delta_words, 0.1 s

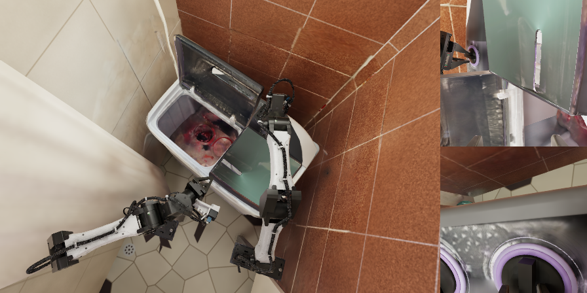R 191 869 387, 3 85 52, 73 33 -59, 20. L -40 832 103, 66 48 58, -31 88 -37, 47. Camera 1392, 0 96 28, 100 0 0

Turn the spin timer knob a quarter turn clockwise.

R down 3 tipnear 1 close 20 L right 0 tipaway 0 close 1
